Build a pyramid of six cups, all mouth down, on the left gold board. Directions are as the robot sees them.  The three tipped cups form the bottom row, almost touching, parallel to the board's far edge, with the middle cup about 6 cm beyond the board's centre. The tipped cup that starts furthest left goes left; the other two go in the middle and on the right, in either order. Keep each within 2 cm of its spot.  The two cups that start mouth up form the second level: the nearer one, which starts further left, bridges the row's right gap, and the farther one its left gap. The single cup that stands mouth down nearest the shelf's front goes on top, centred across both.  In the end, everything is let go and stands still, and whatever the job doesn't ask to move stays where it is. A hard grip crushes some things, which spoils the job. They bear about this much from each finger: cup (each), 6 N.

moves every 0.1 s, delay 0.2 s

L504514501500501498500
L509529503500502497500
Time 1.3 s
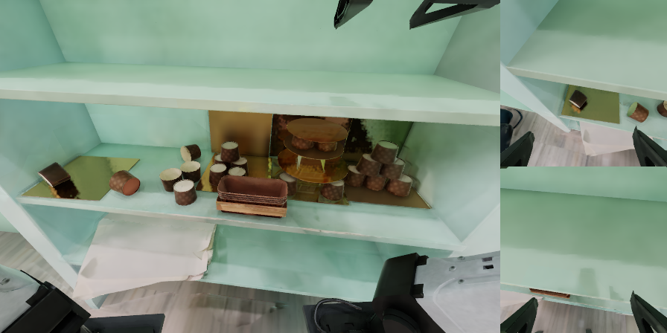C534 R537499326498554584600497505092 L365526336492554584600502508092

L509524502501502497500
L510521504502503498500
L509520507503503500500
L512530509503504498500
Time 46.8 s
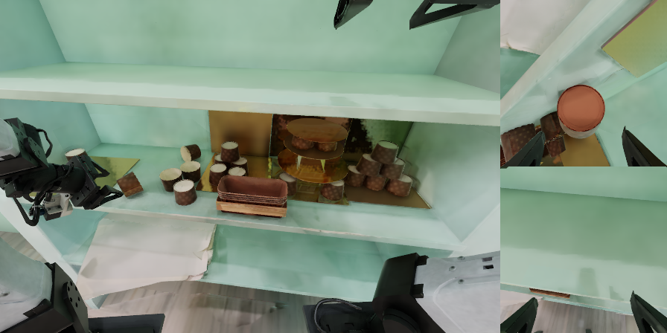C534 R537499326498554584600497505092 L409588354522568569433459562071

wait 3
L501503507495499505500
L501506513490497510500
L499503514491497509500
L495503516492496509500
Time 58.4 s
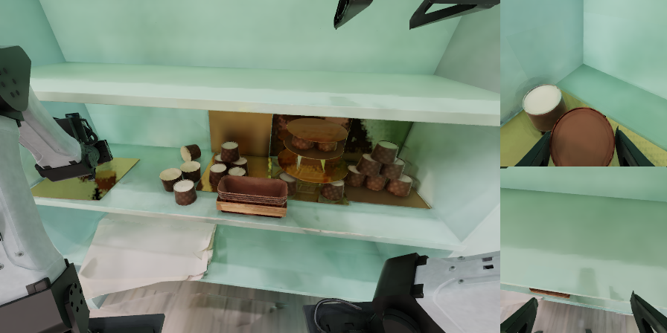C534 R537499326498554584600497505092 L373584394452533581586500551058

L496509507
L497507507
L497507507
L499509504498501499500
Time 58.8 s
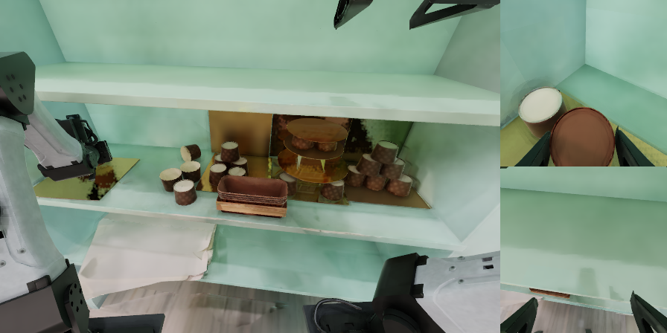C534 R537499326498554584600497505092 L370587396452534581586501551058

L500510502
L501508501
L501506501
L501502502
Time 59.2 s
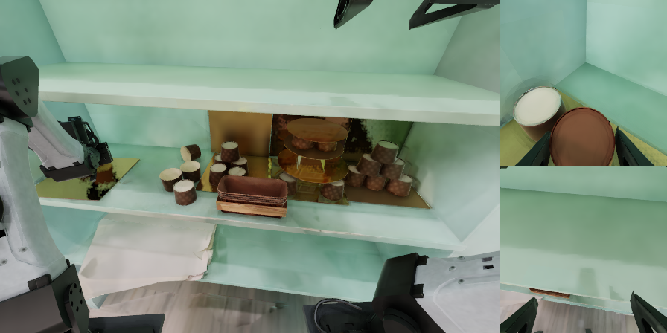C534 R537499326498554584600497505092 L370590397452535580586501551058

L501501502
L501500502
L501501502
L501502502
L501503502
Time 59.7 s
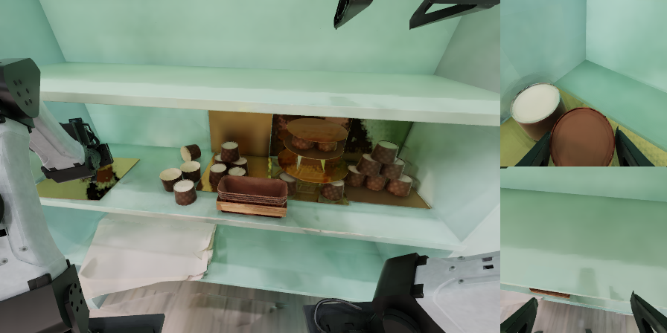C534 R537499326498554584600497505092 L370590397452535580586502551058

L501502501
hold
hold
L501501500500501500512
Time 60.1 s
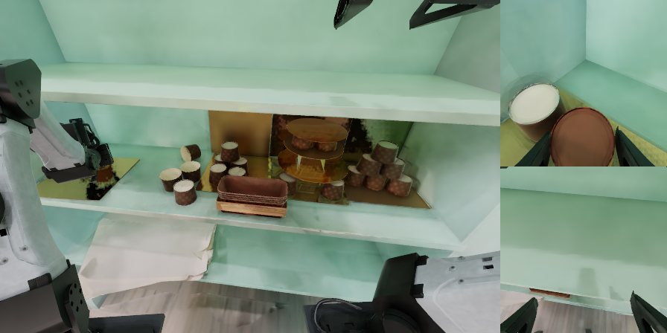C534 R537499326498554584600497505092 L370591397452535580586502551058

L501501500500500500512
L501500500500500500506
hold
hold
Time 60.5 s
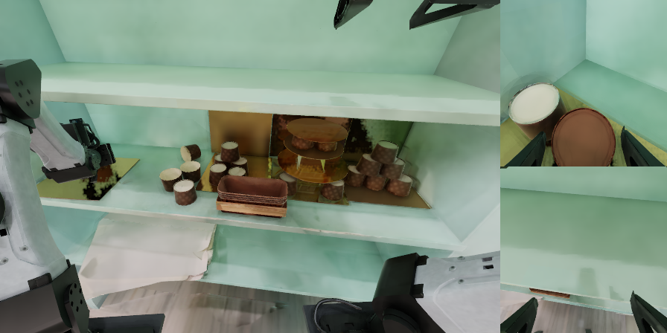C534 R537499326498554584600497505092 L370591397452536580586502551069

hold
L504490494501500500500
L508480488502500501500
L514474478
L517466473503501502500
L521466476502506501500
L524474479499511501500
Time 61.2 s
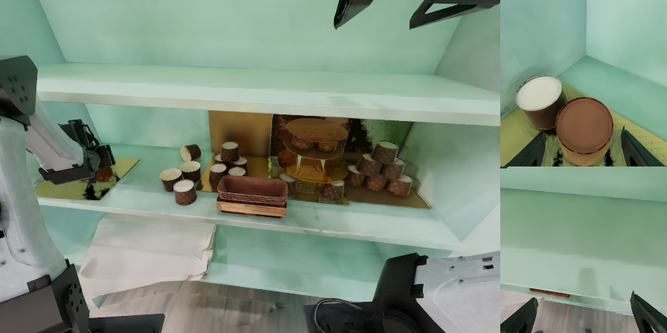C534 R537499326498554584600497505092 L372588392452536580586502551069

L526485483495517500508
L527493486492521499508
L526491493494524500500
L526485498496526501500
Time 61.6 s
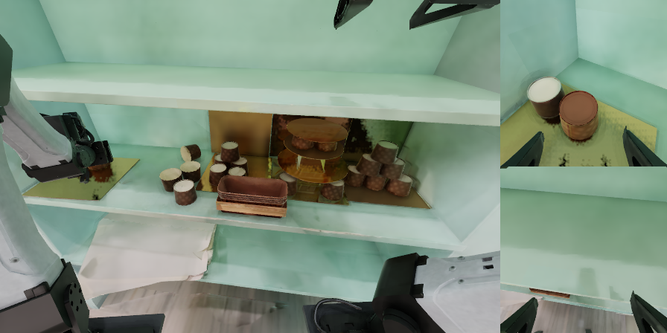C534 R537499326498554584600497505092 L378584387462541583591503541077

L529490497496528500500
L530493497496528500500
L530488497499529501500
L530484497501529501500
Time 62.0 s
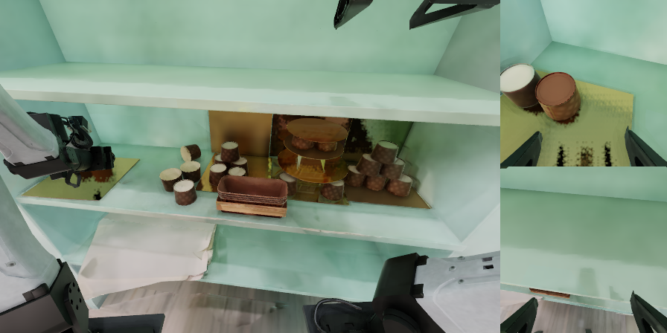C534 R537499326498554584600497505092 L385588383484552584598502518077

L529481497503529501500
L529479497504529500500
L530480495506530500500
L531481494507530500500
